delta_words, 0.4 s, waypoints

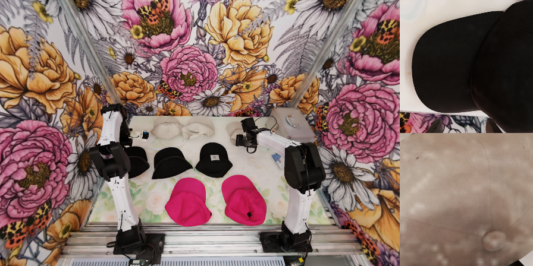R 269 745 549, 6 88 48, 99 0 -14, 71. L -386 690 483, -7 99 -10, 21 -8 -97, 39. Camera 795, 0 76 64, 100 0 0

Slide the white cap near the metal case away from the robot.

R right 6 up 1 away 6 tipaway 1 cw 1 L up 1 near 3 tipaway 0 open 1
